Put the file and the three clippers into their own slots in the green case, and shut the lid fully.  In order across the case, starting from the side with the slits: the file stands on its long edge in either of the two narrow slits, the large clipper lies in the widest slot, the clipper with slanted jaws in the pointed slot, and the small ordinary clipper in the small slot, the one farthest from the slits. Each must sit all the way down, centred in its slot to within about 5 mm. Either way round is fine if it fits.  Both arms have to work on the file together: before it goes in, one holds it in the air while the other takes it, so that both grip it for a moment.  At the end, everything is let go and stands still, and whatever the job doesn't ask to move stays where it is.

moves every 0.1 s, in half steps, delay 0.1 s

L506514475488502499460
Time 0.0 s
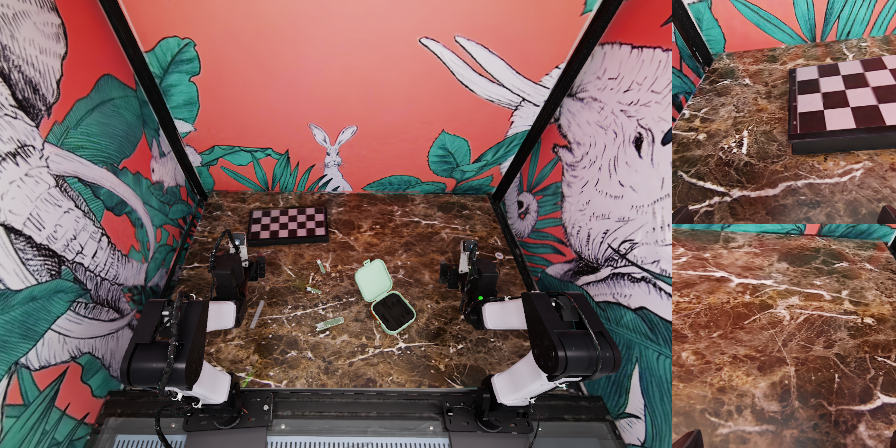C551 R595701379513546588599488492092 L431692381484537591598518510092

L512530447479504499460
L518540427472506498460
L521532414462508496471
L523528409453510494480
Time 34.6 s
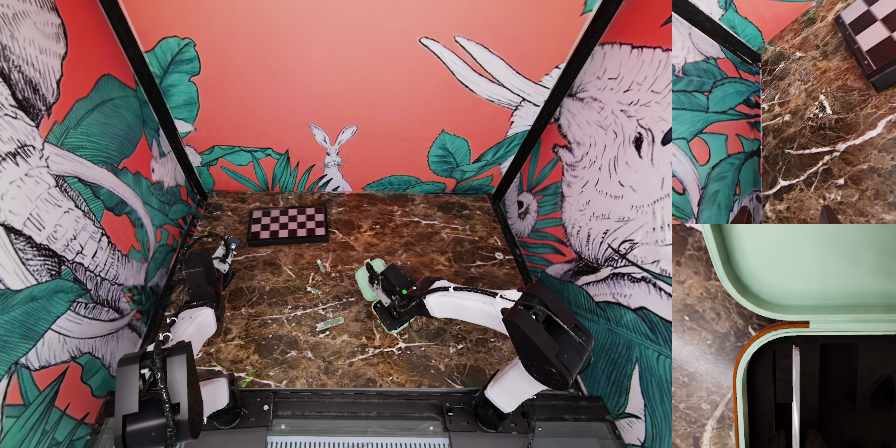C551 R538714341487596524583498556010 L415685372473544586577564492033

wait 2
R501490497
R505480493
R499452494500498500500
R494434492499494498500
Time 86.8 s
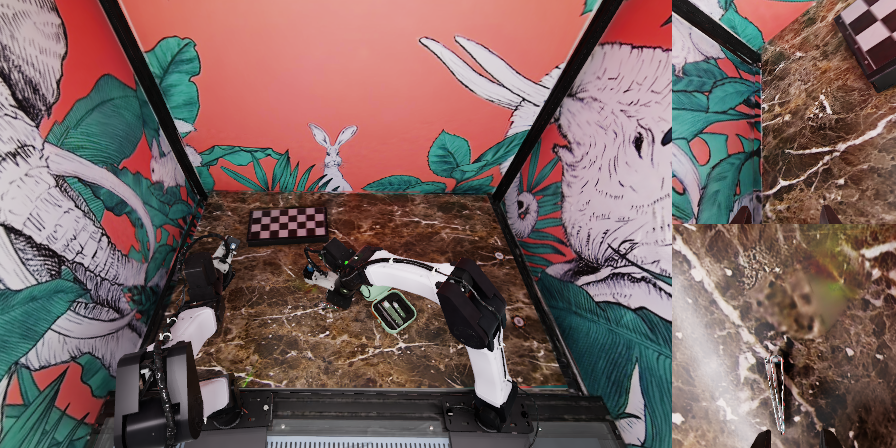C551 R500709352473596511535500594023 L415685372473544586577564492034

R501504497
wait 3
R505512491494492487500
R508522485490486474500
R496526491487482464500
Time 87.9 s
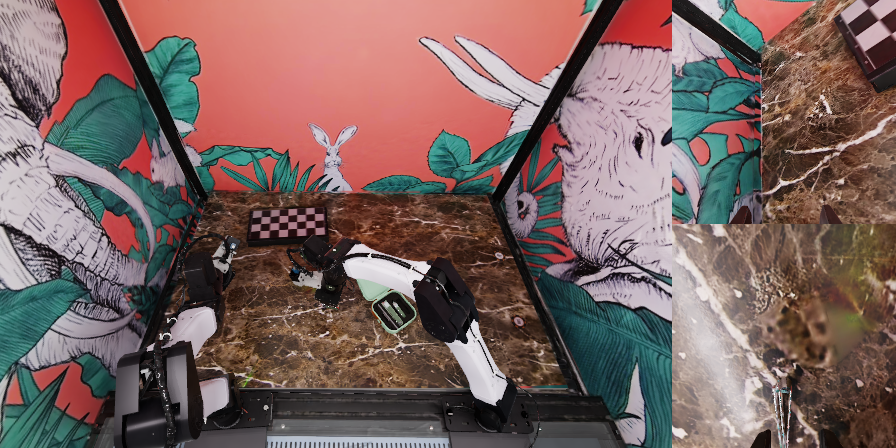C551 R495710352486599505528499596023 L415685372473544586577564492034

R511534495490490478500
R506530495492492484500
R506534495494494487500
R508534494495494489500
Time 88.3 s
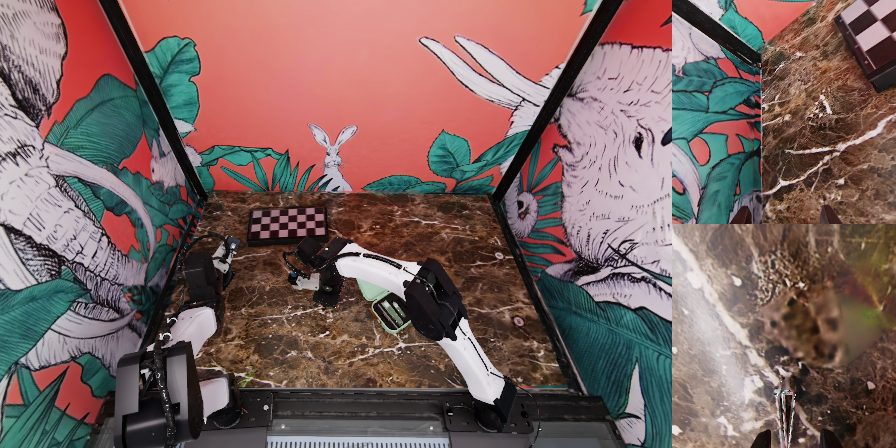C551 R495712352493600502525500597023 L415685372473544586577564492034

R507538497496496491500
R507540497496496491500
R507536497494496492500
R507532497495496494500
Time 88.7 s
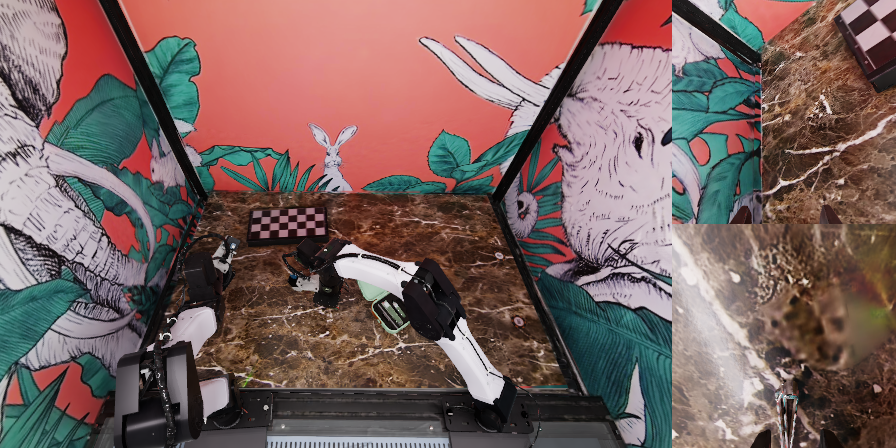C551 R496714351495600502525500597023 L415685372473544586577564492034

R505530496495496494500
R505528497495496494500
R505528497497496493500
R505524497497496495500
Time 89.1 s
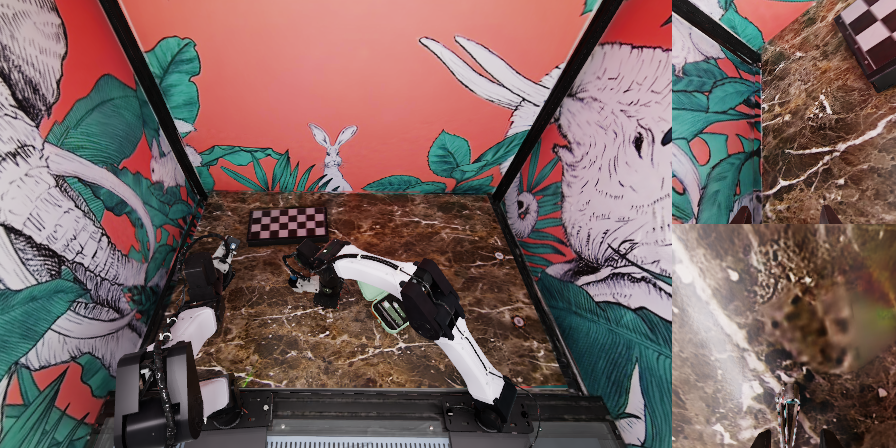C551 R496715351496600501524500597023 L415685372473544586577564492034

R502510499
hold
hold
hold
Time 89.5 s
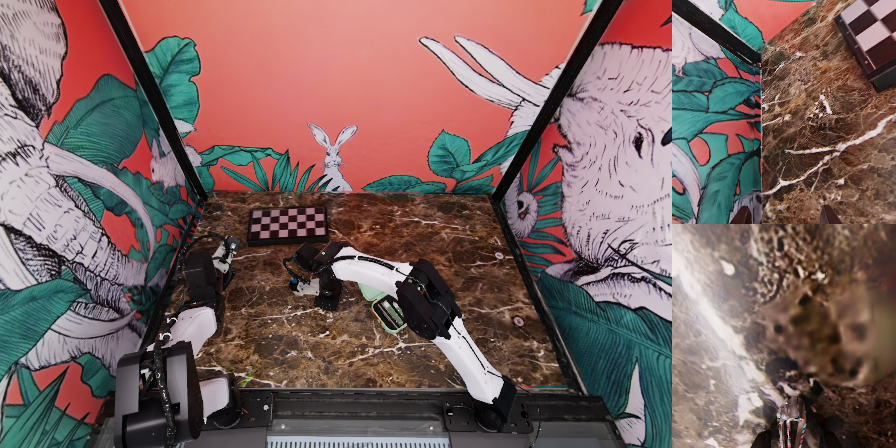C551 R496718351498600499523501597023 L415685372473544586577564492034

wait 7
R503498505
R504496509500502500500
R504496513
R505494515
R508496516
R513500514
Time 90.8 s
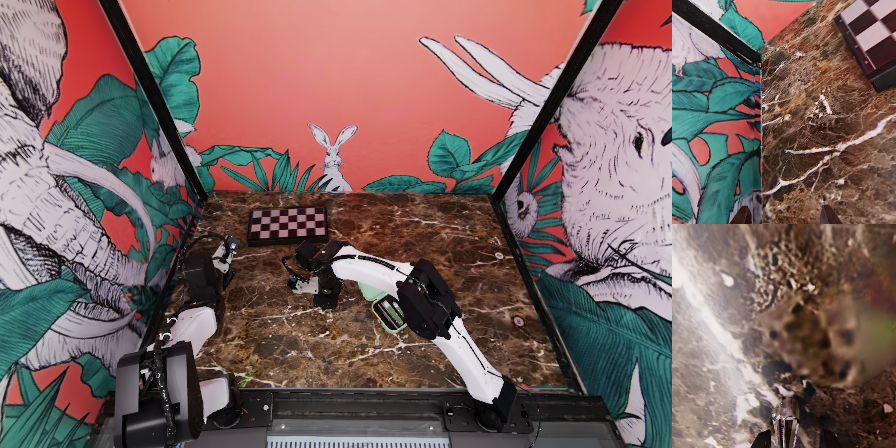C551 R495717352497600501523500597023 L415685372473544586577564492034

R513502514
R514502515
R514504515
R516506515
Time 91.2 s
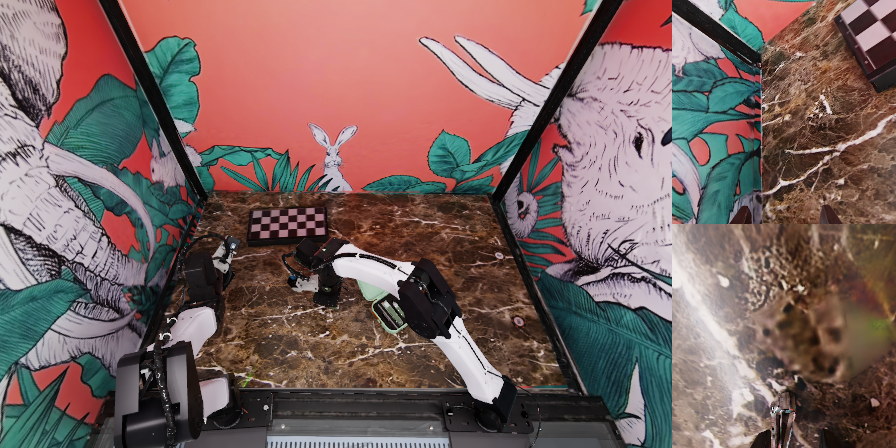C551 R495715353496600501522500598023 L415685372473544586577564492034

R516508515
R516508515
R516508515
R516508515
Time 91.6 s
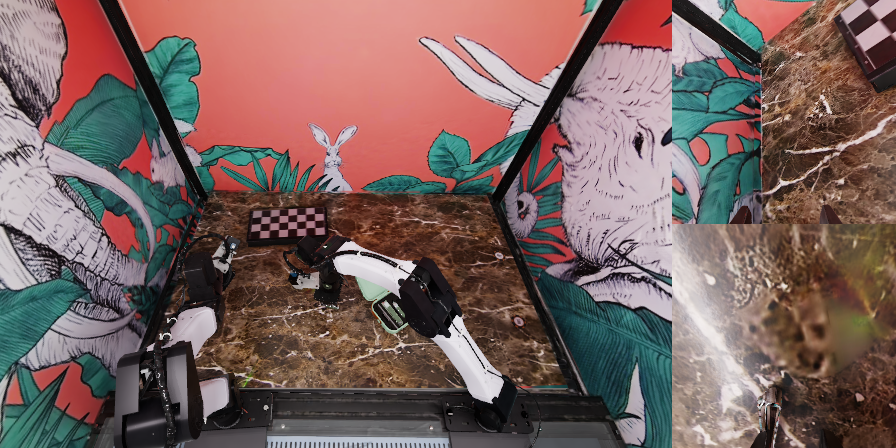C551 R496714354496600501522500597023 L415685372473544586577564492034

R516508515
R516508515
R516508515
R516506515
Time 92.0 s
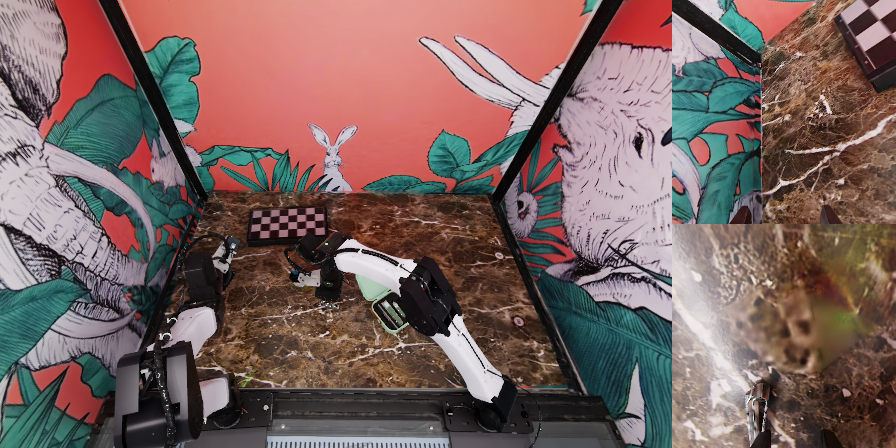C551 R497714356496600501522500597023 L415685372473544586577564492034

R511502514
R505498515
R507494505499506507500
R512494497502512517500
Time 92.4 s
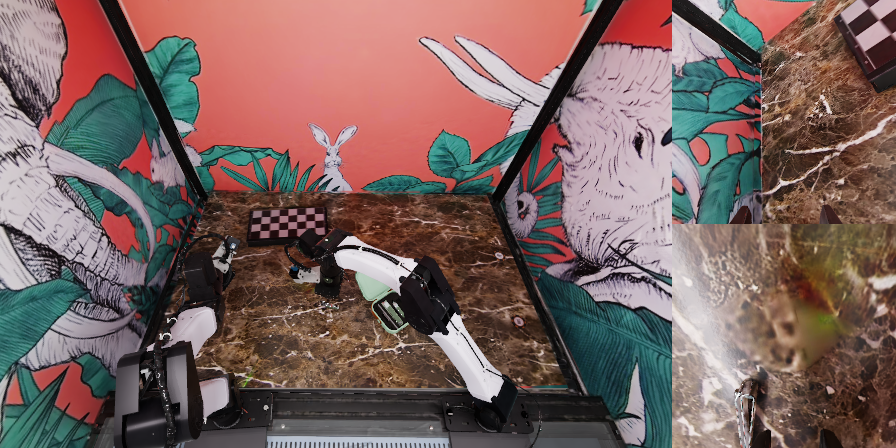C551 R496712358496600502522499597023 L415685372473544586577564492034

R520490486502514523500
R506466495508516531500
R488452508514516538500
R482458513511514532500
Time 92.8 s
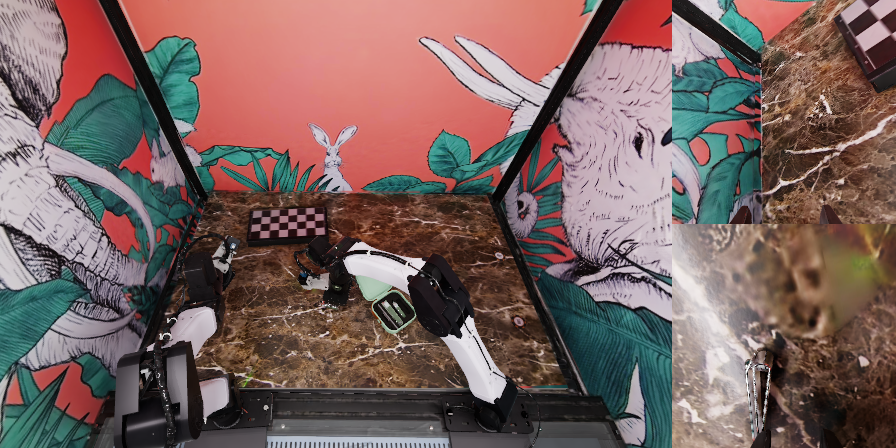C551 R502714353491600502526500596023 L415685372473544586577564492034

R487466506509514533500
R495472498508518536500
R498474496506514531500
R489468510508512525500
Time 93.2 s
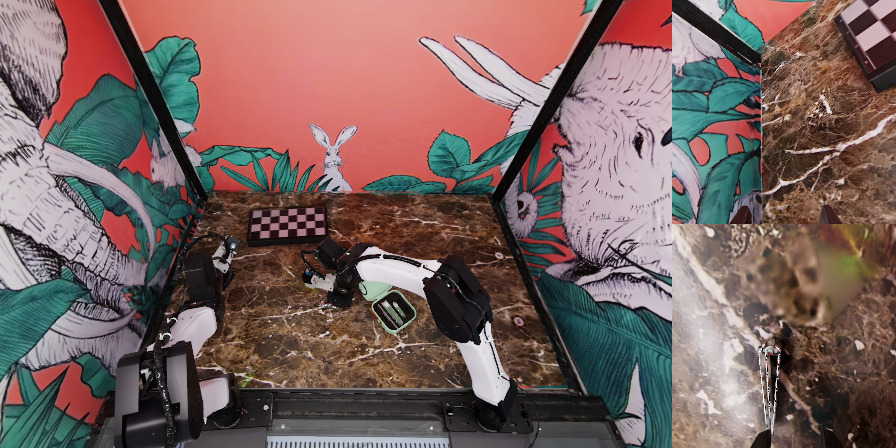C551 R503713351482598506530500595023 L415685372473544586577564492034

R478470519506508522500
R488480512503506516500
R495484507501506511500
R498484505500506509500
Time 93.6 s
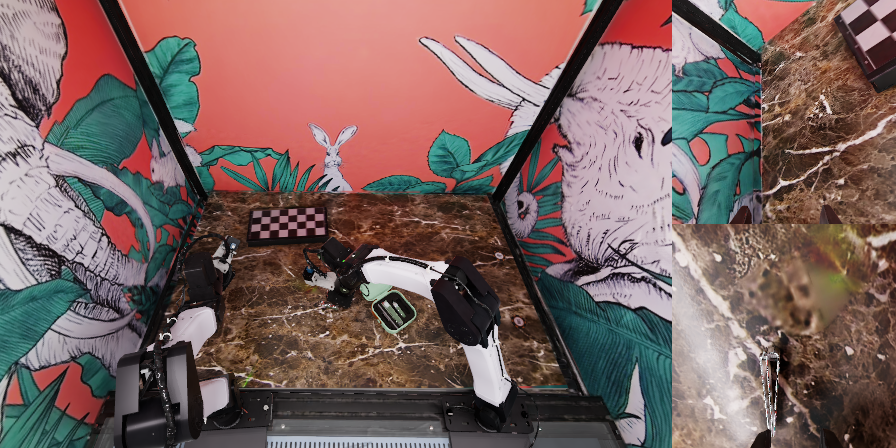C551 R501711352476597509532499595023 L415685372473544586577564492034

R497482508500504509500
R497486504501502506500
R498494501
hold
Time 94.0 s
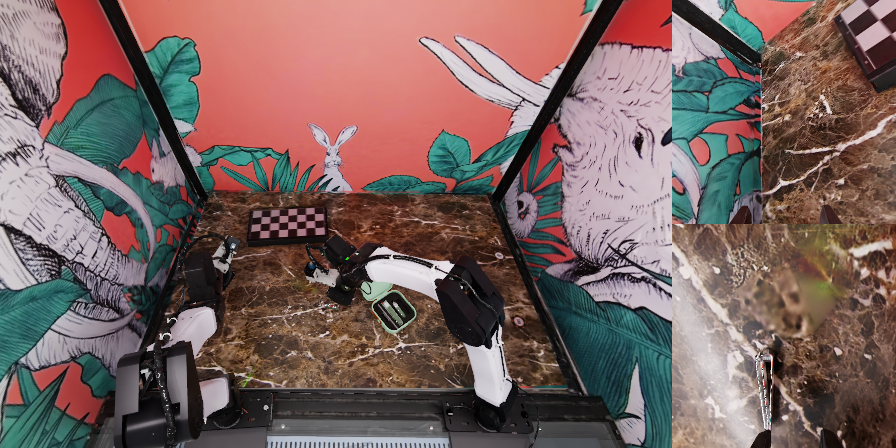C551 R501708353473596510535500594023 L415685372473544586577564492034

R501504497
R501504497
R501504497
R502504499
R502504499
R502504499
R502504499
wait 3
R503512488496494487500
R503522474491486471500
R492528479487482460500
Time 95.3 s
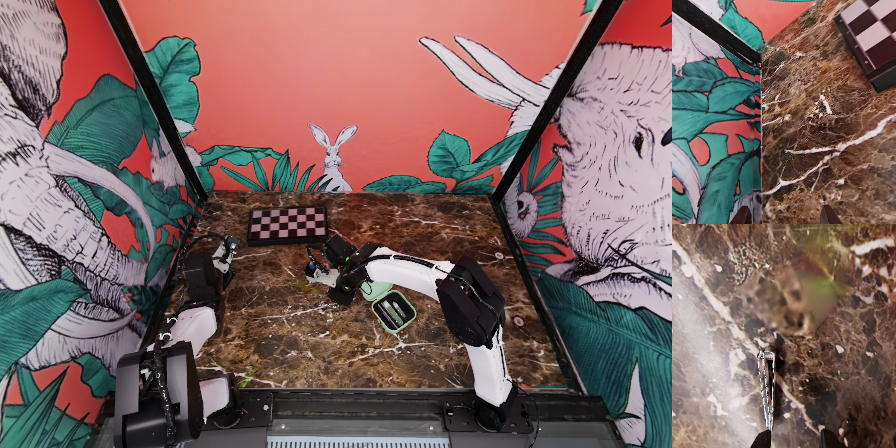C551 R501708353474596509534501594023 L415685372473544586577564492034

R480534481486478451500
R485540483487480455500
R503540483489486463500
R518532482491492471500
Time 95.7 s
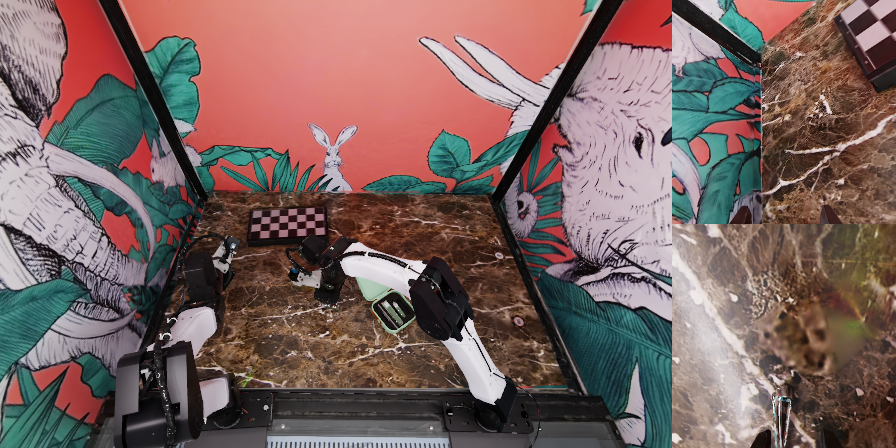C551 R494712353487599503526501596023 L415685372473544586577564492034

R519528489495494480500
R514526493498496486500
R508528494499496489500
R511528499497496490500
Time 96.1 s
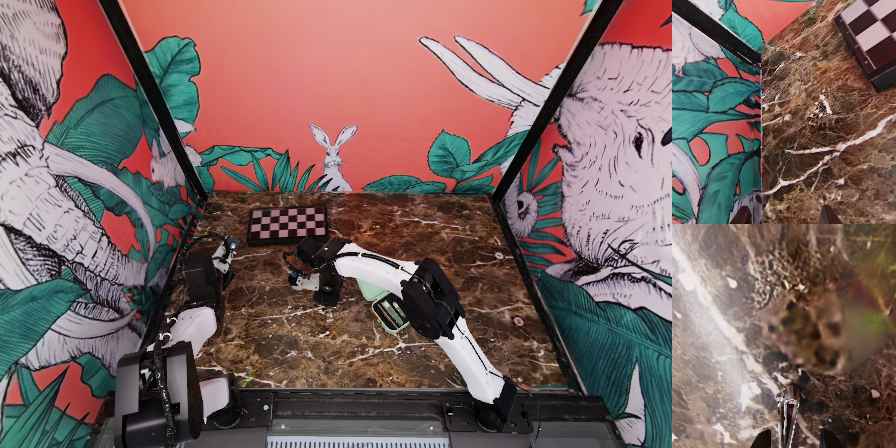C551 R495714352494600500525501597023 L415685372473544586577564492034

R514530502497496490500
R514526502498496492500
R514522506498498492500
R512522507498498492500
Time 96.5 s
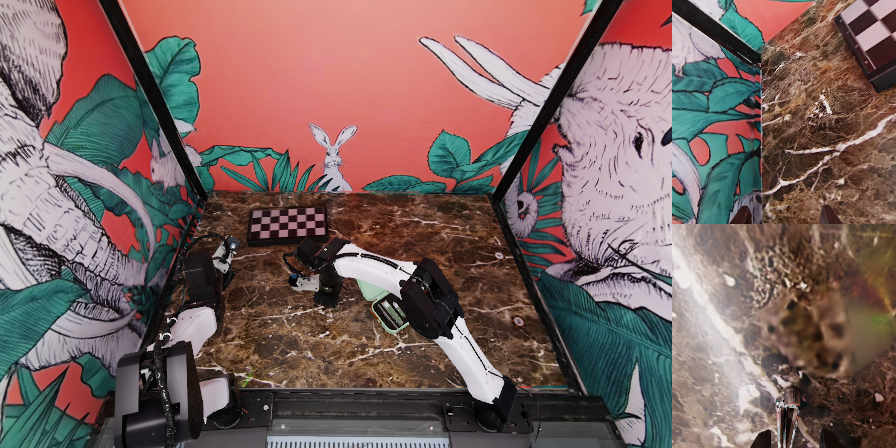C551 R495715352494600500525501597023 L415685372473544586577564492034

R512522506498498492500
R512520506498498492500
R511518504498498492500
R511518504499498494500
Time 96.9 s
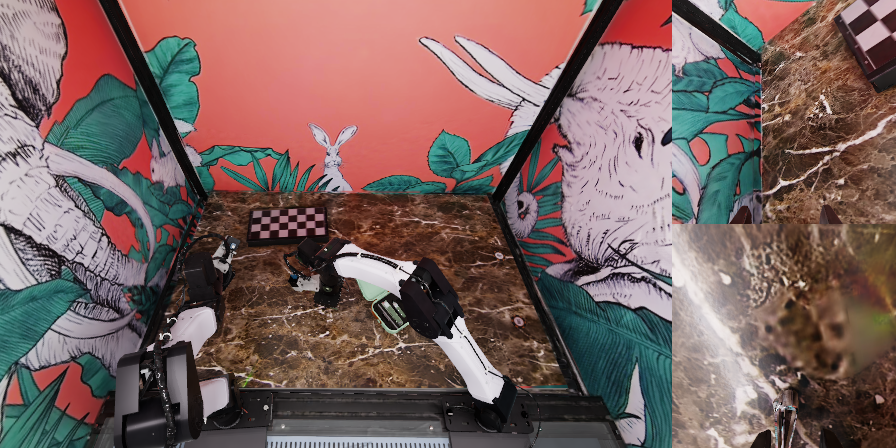C551 R496715352495600500524502597023 L415685372473544586577564492034

R508516503499498494500
R508518503499498494500
R508516503499498494500
R506510504
R502500504
R499494503
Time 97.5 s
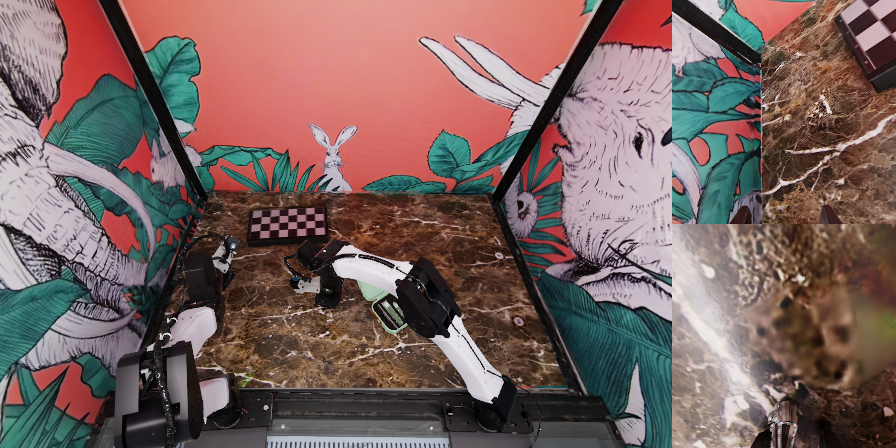C551 R497718352497600499524502597023 L415685372473544586577564492034

hold
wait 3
R501498502
R503498505
R503498507
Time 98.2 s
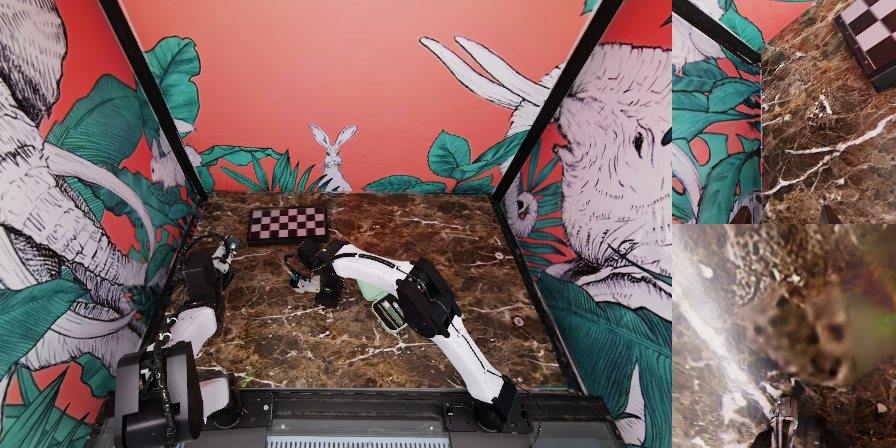C551 R497717353497600499523501597023 L415685372473544586577564492034

R504498509
R504498509
R503498510
R503498507
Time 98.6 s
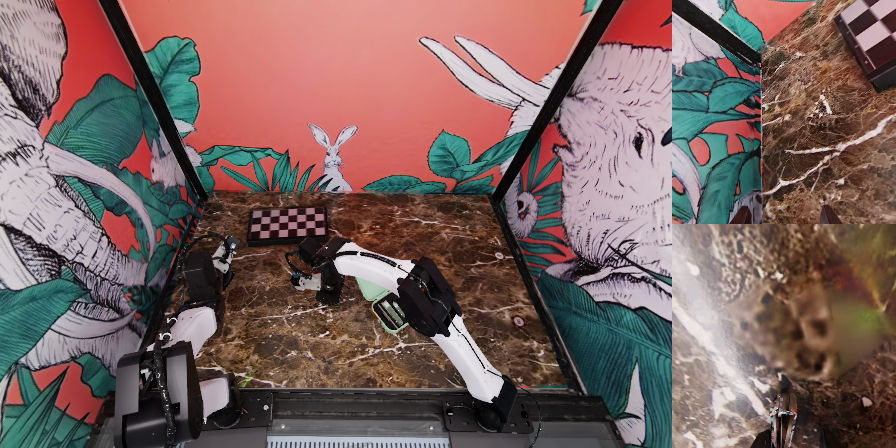C551 R497717354497600500524501597023 L415685372473544586577564492034

R503500507
R505502506
R505502506
R505502506
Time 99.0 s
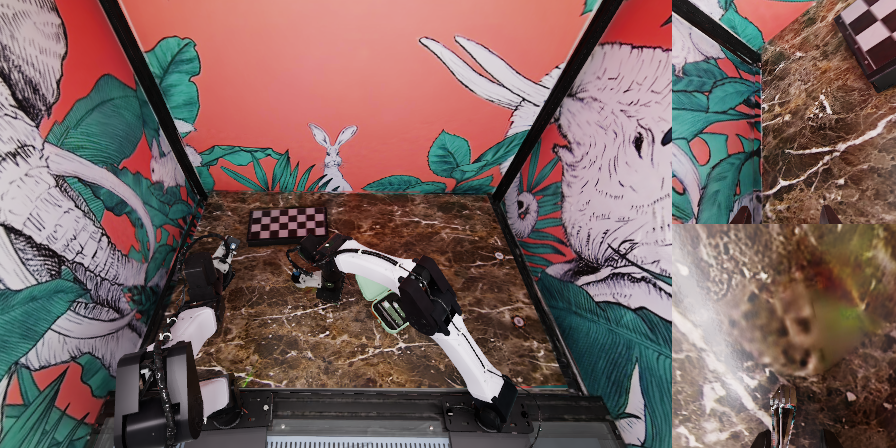C551 R498716356497600500524501597023 L415685372473544586577564492034

R503502507
R503502507
R503504507
R505506506
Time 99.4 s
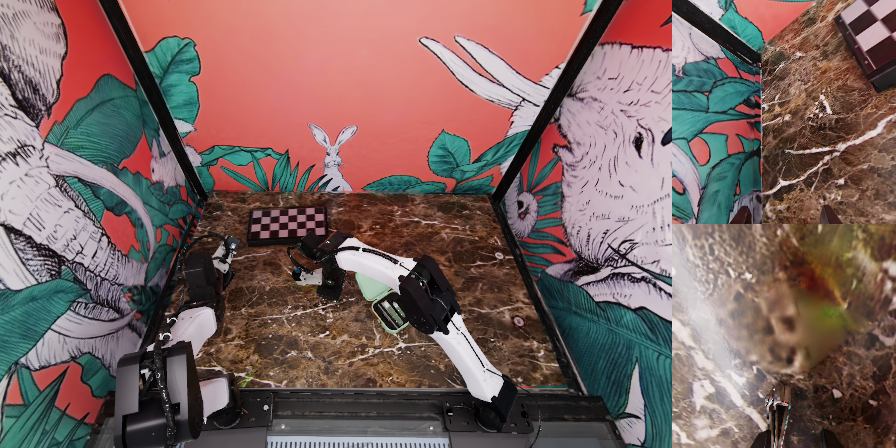C551 R498715357497600500524501597023 L415685372473544586577564492034

R505506506
R504506503
R503504501
R501504497
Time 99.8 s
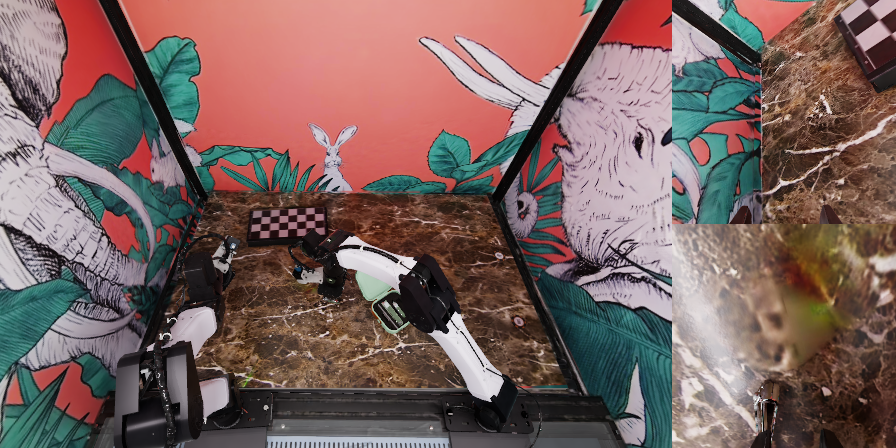C551 R499715358497600500524501597023 L415685372473544586577564492034

R499504498
R499504498
R499504498
R499506498
R499504498
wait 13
R500490496499498498500
R500476491
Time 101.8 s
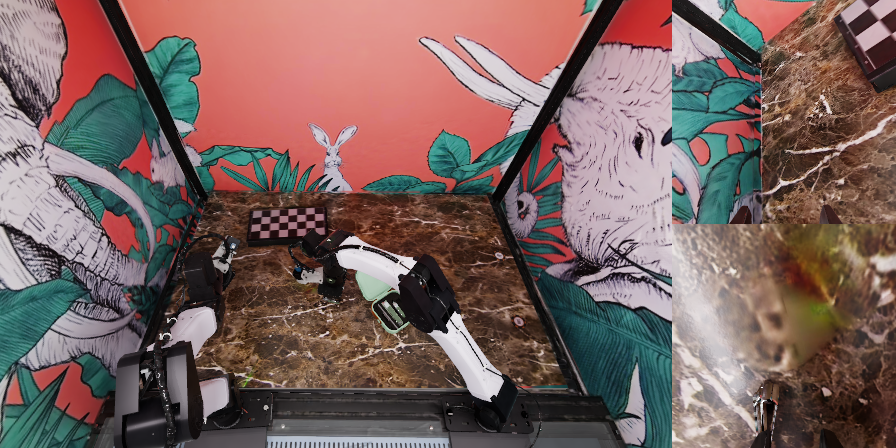C551 R499715358497600500524501597023 L415685372473544586577564492034

R501476493501480497540
R502476495502464499540
R498478496502452499527
R496478495504444498507
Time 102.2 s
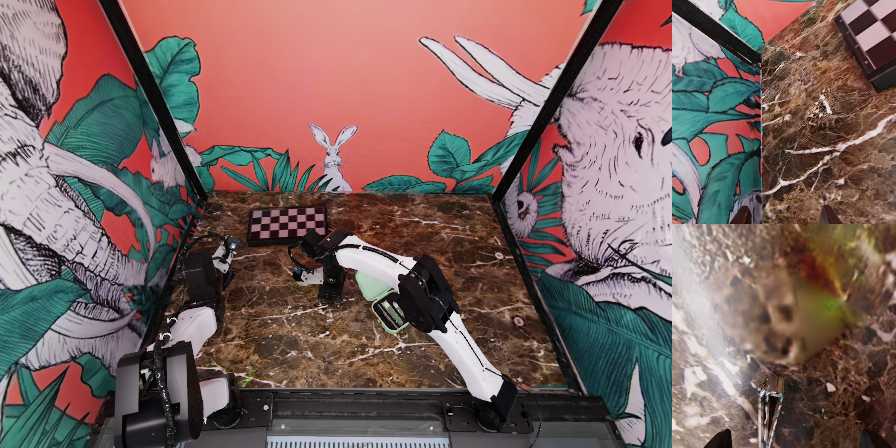C551 R499715358499600499515501599064 L415685372473544586577564492034

R495480494504442498500
R497482490504438498500
R497484488504438498500
R496482487504436498500
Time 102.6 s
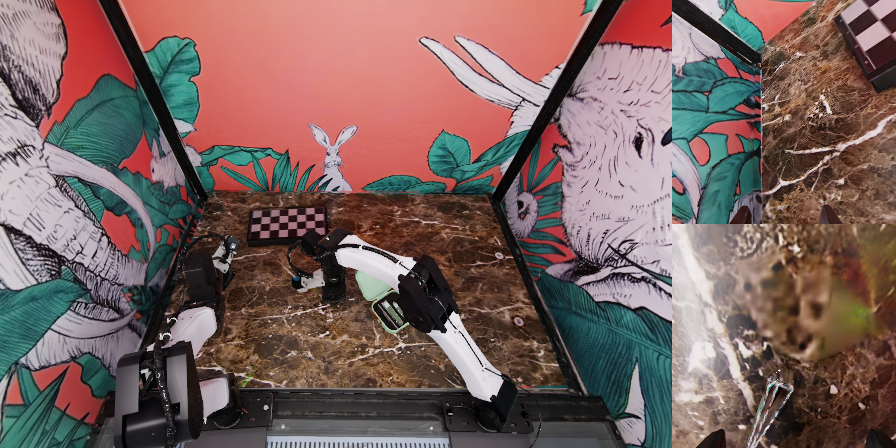C551 R499714358500600500489500599068 L415685372473544586577564492034

R496482487501436497500
R496482487501436497500
R498482486501436497500
R496484487503436496500
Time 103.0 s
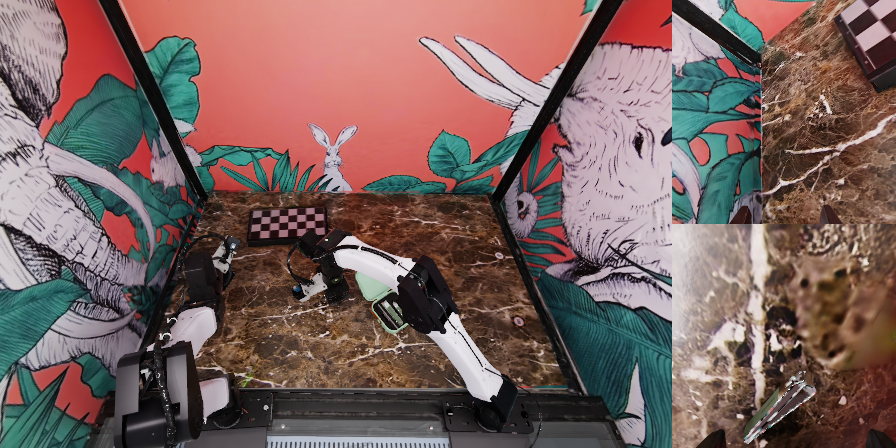C551 R499714358501600500461500592068 L415685372473544586577564492034

R496484487504436498500
R498484486503436496500
R498484486501436497500
R498482486501438497500
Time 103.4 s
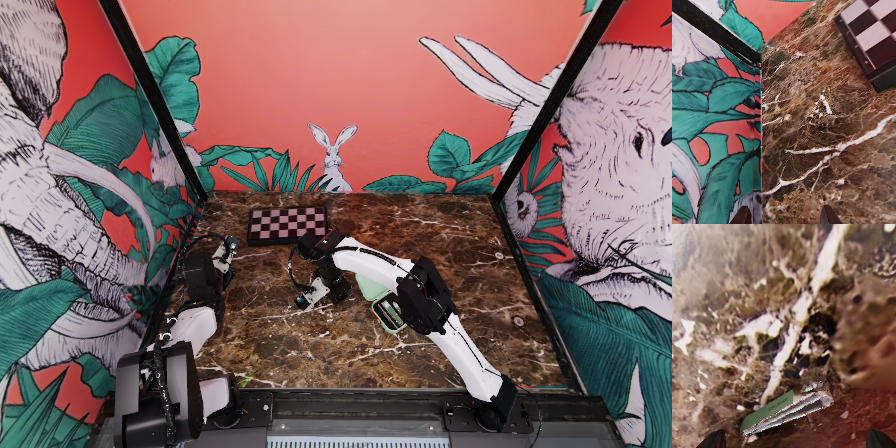C551 R499714357503600502433500574068 L415685372473544586577564492034

R498482486501438497500
R499482485503436496500
R499484485504438498500
R499486485504440498500
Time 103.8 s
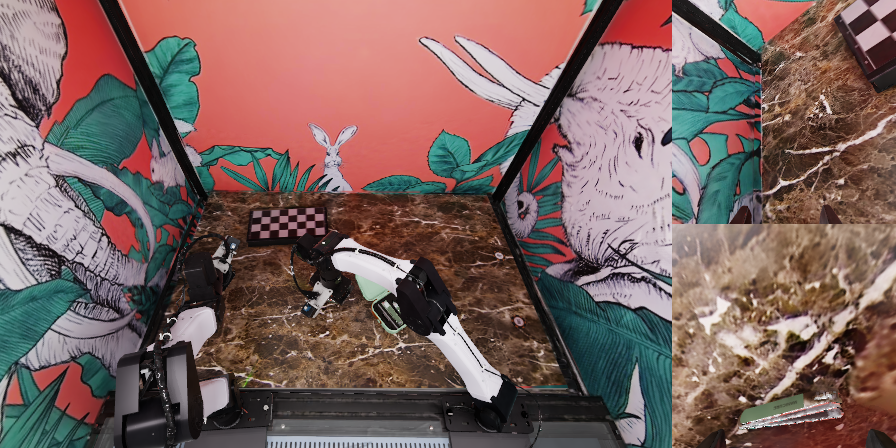C551 R499715356504600502417502555068 L415685372473544586577564492034

R497488488503456501500
R492484493504472505500
R493486495504484505500
R495482494504492505500
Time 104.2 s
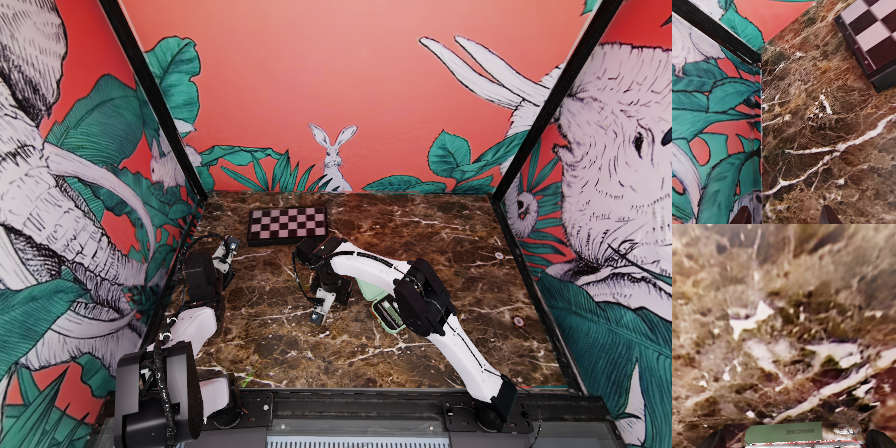C551 R499718356505600502408504538068 L415685372473544586577564492034

R494484492504494503500
R494490492504496503500
R496496491502496504500
R496500491
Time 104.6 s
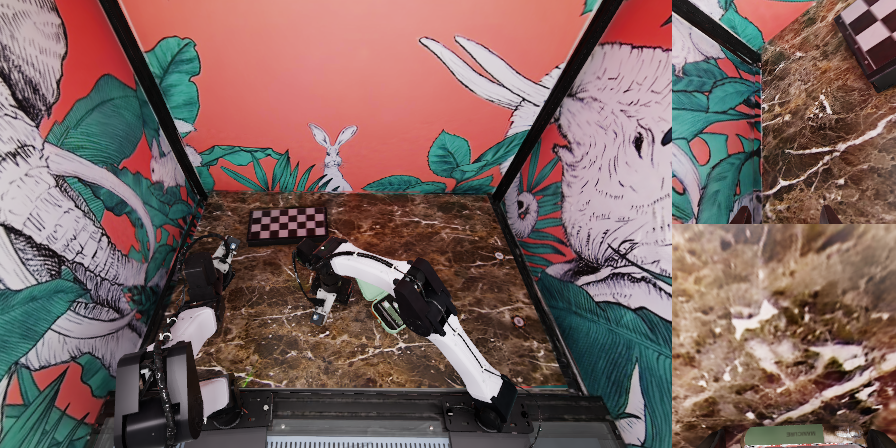C551 R499718356505600503407503536068 L415685372473544586577564492034

R496500491
R496500491
R497500490
R497500488
R497500488
R497500490
R497500490
R497500488
R497496488
R497494488
R493494490
R490496489
R489496490
R489496490
R489496490
R489496490
R489496490
R489496490
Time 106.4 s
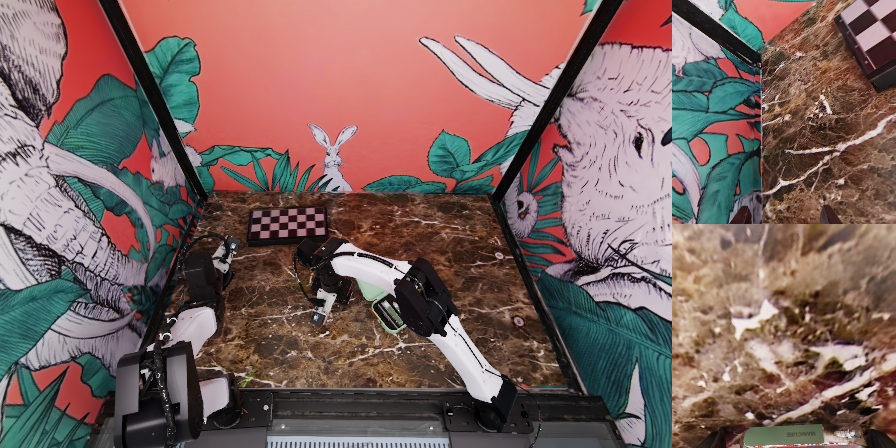C551 R499718356504600504407502536069 L415685372473544586577564492034

R491496491
R498496492
R503496496
R504496498
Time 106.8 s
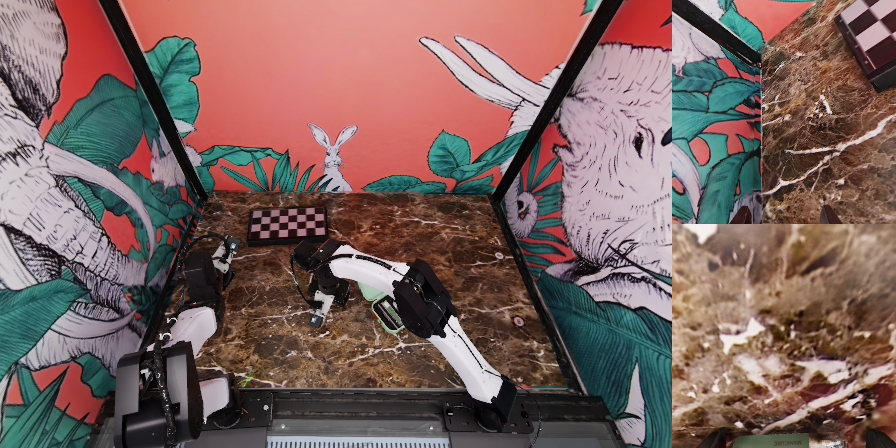C551 R497718355503600504406501534069 L415685372473544586577564492034

R504496498
R504496498
R504496498
R504496498
R504496498
R504496500
R504496500
R503496501
R502496499
R502496499
R502496499
R502496499
R502496499
R502496499
R502496499
R502496499500500500482
R500496500502500499482
R500496500503500501490
